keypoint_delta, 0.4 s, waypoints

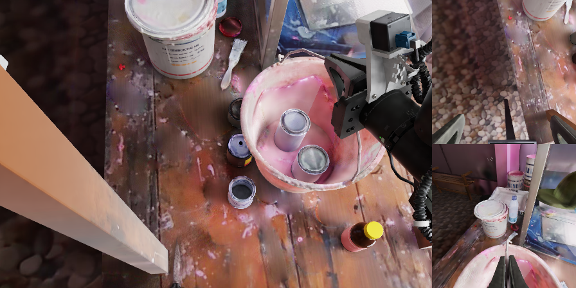R 154 447 289, -43 29 85, 89 1 45, 5. L -309 546 239, 10 89 44, 99 -2 -17, 94. Camera 863, 0 93 37, 100 0 0

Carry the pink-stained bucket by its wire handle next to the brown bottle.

R550513490532495519525495509 L500500500
